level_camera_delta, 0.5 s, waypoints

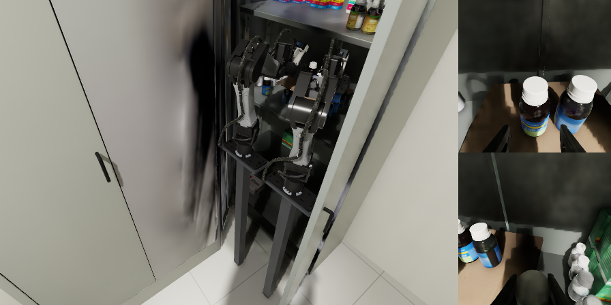R 435 460 965, 60 20 78, 79 -1 -61, 29. L 339 494 1132, 79 24 56, 58 -2 -81, 49. Camera 696, 0 66 75, 100 0 0

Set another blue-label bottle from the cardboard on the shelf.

R483499433501495499471 L503485500505501497501
